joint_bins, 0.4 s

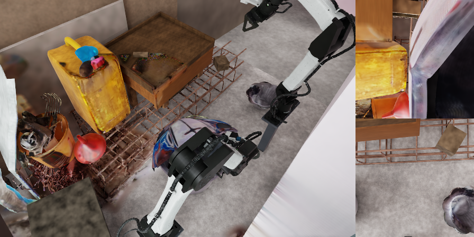R joints -13 78 98 -83 -6 -12, 279 -443 632, 46 1 -89, 2 -100 0, 94. L joints -95 119 63 -20 -68 6, 121 18 377, 91 -18 -37, -38 -8 -92, 64. Camera -176 461 1188, 44 -44 -78, -71 -71 0

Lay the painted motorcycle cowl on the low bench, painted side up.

128 128 128 128 128 128 255 141 131 121 167 132 159 171
